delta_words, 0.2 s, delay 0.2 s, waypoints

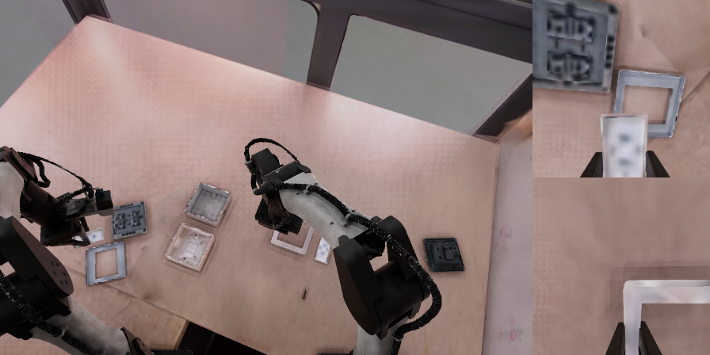R 49 805 287, 1 100 2, 94 0 -35, 10. L -384 756 242, 26 96 -13, 35 -22 -91, 32. Camera 839, 2 89 46, 100 -2 0

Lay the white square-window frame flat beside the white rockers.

R left 1 down 18 near 7 tipnear 2 close 10 L right 1 near 1 tipaway 0 close 14
